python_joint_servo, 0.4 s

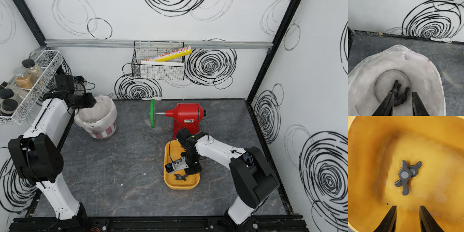R joints 33 94 59 -53 -8 -73, 224 -129 67, -4 12 -99, 96 29 0, 32. L joints 8 109 101 -40 12 -1, 514 341 230, 67 -12 -73, 2 -98 18, 26. Camera -133 -55 883, 64 -1 -76, -1 -100 1
right.servo_j([0.573, 1.638, 1.030, -0.923, -0.135, -1.279])
right.gripper.move(0.032)
left.servo_j([0.140, 1.898, 1.759, -0.699, 0.206, -0.017])
left.gripper.move(0.026)

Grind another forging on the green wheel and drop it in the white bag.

right.servo_j([0.594, 1.680, 0.962, -0.814, -0.141, -1.262])
right.gripper.move(0.033)
left.gripper.move(0.027)
